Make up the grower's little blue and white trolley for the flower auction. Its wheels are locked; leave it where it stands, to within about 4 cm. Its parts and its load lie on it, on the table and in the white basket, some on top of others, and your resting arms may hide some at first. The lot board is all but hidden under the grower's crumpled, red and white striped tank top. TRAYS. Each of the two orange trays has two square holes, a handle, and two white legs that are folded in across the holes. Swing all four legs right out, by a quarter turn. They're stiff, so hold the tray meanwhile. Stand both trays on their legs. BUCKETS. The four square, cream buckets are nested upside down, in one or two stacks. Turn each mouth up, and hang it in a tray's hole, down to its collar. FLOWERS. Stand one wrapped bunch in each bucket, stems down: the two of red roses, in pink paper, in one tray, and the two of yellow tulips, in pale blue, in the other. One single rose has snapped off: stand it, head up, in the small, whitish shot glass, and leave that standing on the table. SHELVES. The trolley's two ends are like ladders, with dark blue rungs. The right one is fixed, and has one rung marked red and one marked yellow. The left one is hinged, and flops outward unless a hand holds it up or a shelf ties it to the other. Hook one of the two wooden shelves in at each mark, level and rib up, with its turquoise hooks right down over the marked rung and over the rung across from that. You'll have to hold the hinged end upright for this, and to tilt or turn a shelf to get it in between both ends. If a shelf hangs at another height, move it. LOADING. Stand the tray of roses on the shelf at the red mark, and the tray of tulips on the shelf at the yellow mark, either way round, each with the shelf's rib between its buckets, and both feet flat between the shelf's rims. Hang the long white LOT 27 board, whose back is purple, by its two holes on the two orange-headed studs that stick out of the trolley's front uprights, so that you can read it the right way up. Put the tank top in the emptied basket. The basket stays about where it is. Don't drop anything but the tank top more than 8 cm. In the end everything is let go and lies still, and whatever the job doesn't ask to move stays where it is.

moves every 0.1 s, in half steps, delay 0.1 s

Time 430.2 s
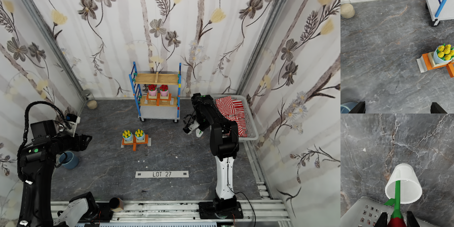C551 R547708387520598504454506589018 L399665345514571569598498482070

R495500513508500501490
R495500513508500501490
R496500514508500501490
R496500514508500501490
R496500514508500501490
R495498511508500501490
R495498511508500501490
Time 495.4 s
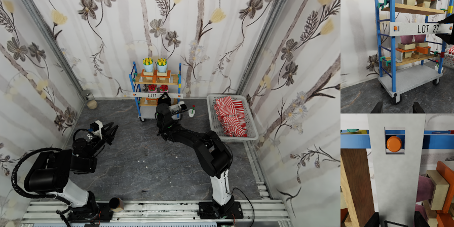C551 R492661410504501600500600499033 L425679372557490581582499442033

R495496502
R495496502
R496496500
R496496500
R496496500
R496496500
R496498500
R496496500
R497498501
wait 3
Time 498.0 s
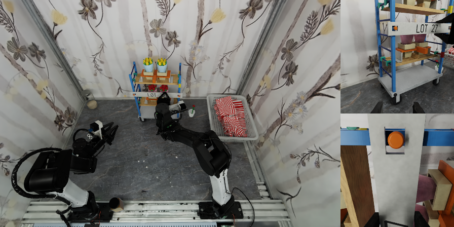C551 R491660411504500600500600500033 L425679372557490581582499442033

hold
hold
hold
hold
hold
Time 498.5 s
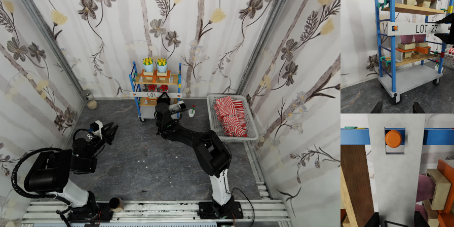C551 R491661411503501600499600499033 L425679372557490581582499442033

hold
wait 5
R502500501500500500540
R500500500500500500540
R498500499500500500533
R496500500500498500509
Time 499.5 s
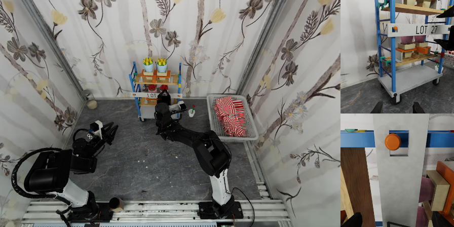C551 R492661411505501600499600499073 L425679372557490581582499442033

R496500500
hold
R496500500
R496500500
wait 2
R499500497
R500500496
R501498477502500501500
R502498460
R503500425502504501500
R505490398503504503500
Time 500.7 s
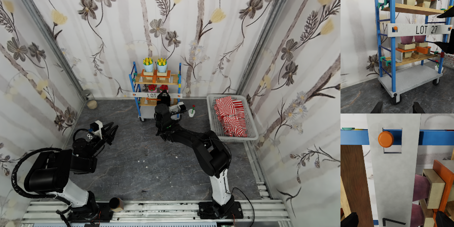C551 R491663409504503600500600497080 L425679372557490581582499442033

R507474378507506505500
R512466373508506508500
R515472396506506507500
R515484422505504504500
R518492458504506502500
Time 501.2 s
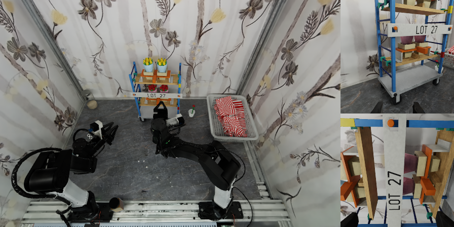C551 R487662388502502600500600498080 L425679372557490581582499442033

R518498477
R521498487
R516498487
R516498487
R514498488
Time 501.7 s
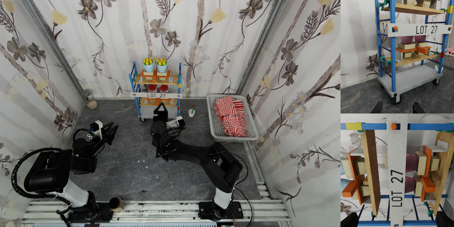C551 R488661386503501600499600499080 L425679372557490581582499442033

R511496489
R508492492
R504494495
hold
hold
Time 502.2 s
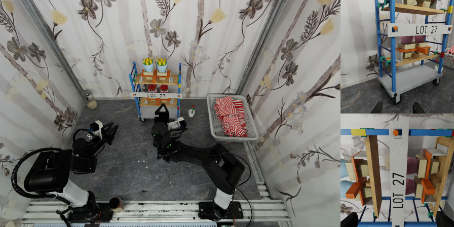C551 R490661384505500600499600500080 L425679372557490581582499442033

R497504501
R497504501
hold
hold
hold
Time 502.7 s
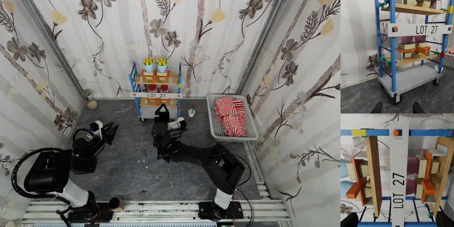C551 R490661384505500600499600500080 L425679372557490581582499442033

hold
hold
hold
hold
hold
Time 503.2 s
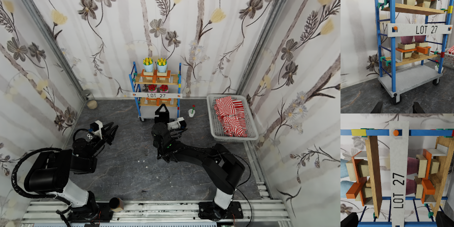C551 R490661384505500600499600500080 L425679372557490581582499442033

hold
hold
hold
hold
hold
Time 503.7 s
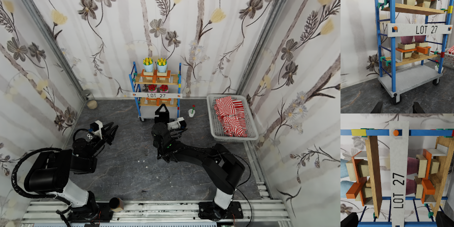C551 R490661384505500600499600500080 L425679372557490581582499442033

done
